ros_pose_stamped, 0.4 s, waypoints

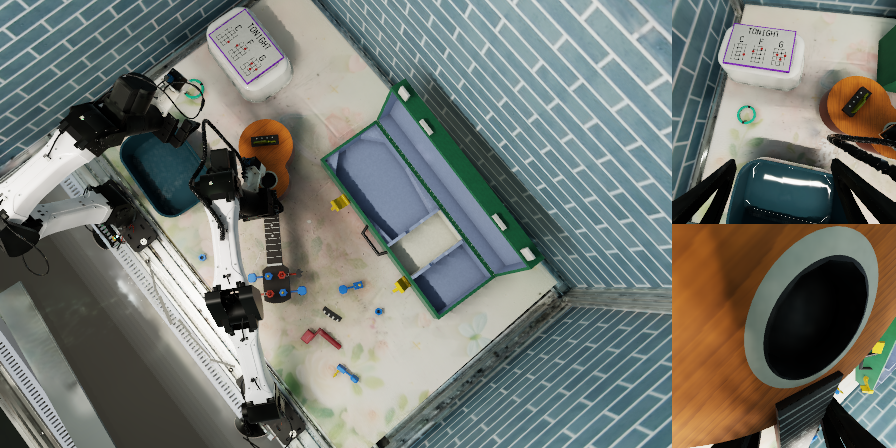R 304 65 63, 34 -31 -89, 74 -50 45, 48. L 284 344 197, 56 8 -82, 14 -99 0, 94. Camera 307 -181 1269, 8 10 -99, 77 -64 0
right_pose: {position: {x: 0.3038, y: 0.0648, z: 0.0634}, orientation: {x: 0.861, y: 0.450, z: 0.079, w: 0.223}}
right_gripper: {position: 0.0477}
left_pose: {position: {x: 0.2839, y: 0.3444, z: 0.1965}, orientation: {x: -0.952, y: -0.068, z: -0.297, w: 0.022}}
left_gripper: {position: 0.0938}

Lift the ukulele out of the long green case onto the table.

right_pose: {position: {x: 0.3033, y: 0.0622, z: 0.0627}, orientation: {x: 0.859, y: 0.451, z: 0.073, w: 0.230}}
right_gripper: {position: 0.0049}
left_pose: {position: {x: 0.2837, y: 0.3445, z: 0.1963}, orientation: {x: -0.952, y: -0.068, z: -0.297, w: 0.022}}
